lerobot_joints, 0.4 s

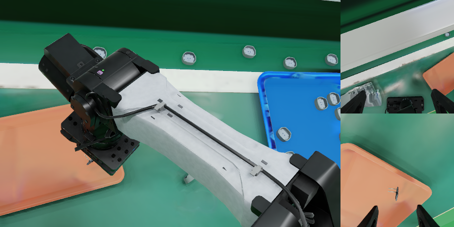R joints 59 113 86 -66 0 83, 181 -2 61, -3 -3 -100, -40 -92 4, 56. L joints 22 62 90 -92 11 20, 189 353 302, 47 -1 -88, 0 -100 1, 95. Camera 0 1 705, 40 -15 -90, 25 -93 26
{"right_j1.pos": 59.1, "right_j2.pos": 112.9, "right_j3.pos": 86.1, "right_j4.pos": -65.7, "right_j5.pos": -0.5, "right_j6.pos": 82.6, "right_grip.pos": 60, "left_j1.pos": 22.1, "left_j2.pos": 62.3, "left_j3.pos": 90.1, "left_j4.pos": -91.9, "left_j5.pos": 10.7, "left_j6.pos": 19.6, "left_grip.pos": 100}

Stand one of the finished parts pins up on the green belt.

{"right_j1.pos": 47.8, "right_j2.pos": 110.3, "right_j3.pos": 80.6, "right_j4.pos": -78.9, "right_j5.pos": 2.5, "right_j6.pos": 21.9, "right_grip.pos": 60, "left_j1.pos": 22.1, "left_j2.pos": 62.3, "left_j3.pos": 90.1, "left_j4.pos": -91.9, "left_j5.pos": 10.7, "left_j6.pos": 19.6, "left_grip.pos": 100}
